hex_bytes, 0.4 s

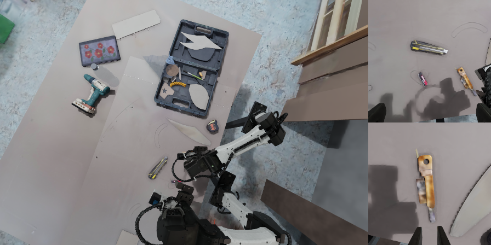R 66 836 -98, -19 98 0, 3 0 100, 17. L -48 622 -224, -42 88 21, 45 0 89, 94. Camera 938, 0 100 9, 100 0 0

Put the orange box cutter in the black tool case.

7C97EE9ED8017F97CB6A3800800800800800800000
